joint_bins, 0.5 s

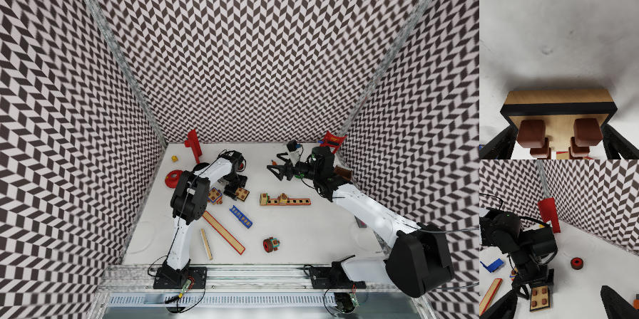R joints 17 83 58 6 -36 -4, 383 -76 254, 55 79 -27, 80 -59 -12, 84. L joints -27 128 98 -59 17 -86, 364 77 18, -12 -27 -96, 87 -49 3, 84. Camera -44 66 797, 63 1 -78, 0 -100 -1

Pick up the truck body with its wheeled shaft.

128 128 129 127 128 127 236 129 126 134 119 128 129 237
